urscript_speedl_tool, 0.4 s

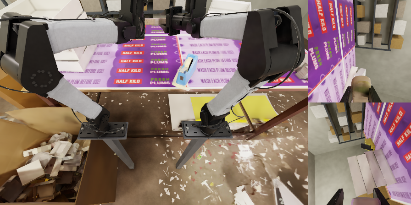R 34 268 659, -64 22 74, 1 96 -28, 41. L -74 267 637, 0 28 96, 0 -96 28, 23. Camera 552, -1 81 58, 100 1 0

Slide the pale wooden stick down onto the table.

speedl(in_tool([-0.001, 0.002, -0.001, -0.01, 0.00, 0.00]), a=5) # right
rq_move(255) # right
speedl(in_tool([0.001, 0.002, 0.000, 0.00, 0.00, 0.00]), a=5) # left
rq_move(255) # left
